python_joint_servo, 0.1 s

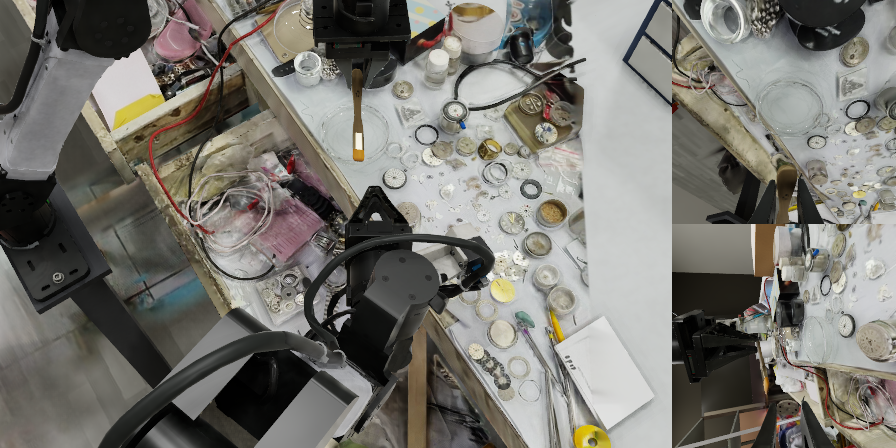R joints 18 97 24 55 -35 78, 331 -17 102, 55 80 -25, -13 -21 -97, 16. L joints -13 127 122 -88 8 -71, 401 117 123, -8 -11 -99, 86 -52 -1, 13. Camera 83 -305 823, 25 36 -90, 83 -56 0
right.servo_j([0.312, 1.685, 0.412, 0.951, -0.615, 1.369])
right.gripper.move(0.016)
left.servo_j([-0.229, 2.222, 2.124, -1.532, 0.133, -1.248])
left.gripper.move(0.013)

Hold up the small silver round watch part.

right.servo_j([0.290, 1.728, 0.378, 1.110, -0.660, 1.431])
right.gripper.move(0.012)
left.servo_j([-0.256, 2.269, 2.192, -1.551, 0.142, -1.277])
left.gripper.move(0.007)
